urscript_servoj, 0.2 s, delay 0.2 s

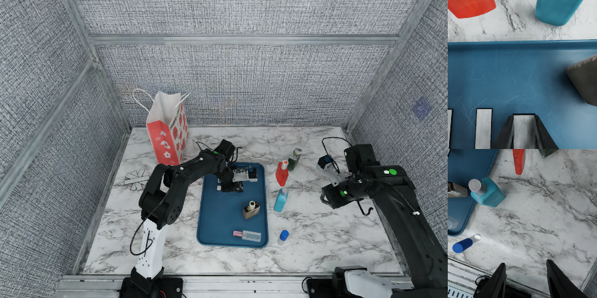R joints 4 68 71 -74 -7 -20, 238 -269 214, 31 14 -94, 42 -91 1, 43. L joints -29 123 89 -40 29 59, 358 4 51, -3 -54 -84, -100 6 0, 23. Camera -119 58 896, 63 1 -78, 1 -100 -1
servoj([0.0623, 1.1888, 1.2378, -1.2963, -0.1203, -0.3574]) # right
rq_move(138) # right
servoj([-0.5139, 2.1396, 1.5493, -0.7013, 0.5092, 1.0369]) # left
rq_move(194) # left

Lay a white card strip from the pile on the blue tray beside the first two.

servoj([-0.5214, 2.1770, 1.5238, -0.6568, 0.4903, 1.0535]) # left
rq_move(204) # left
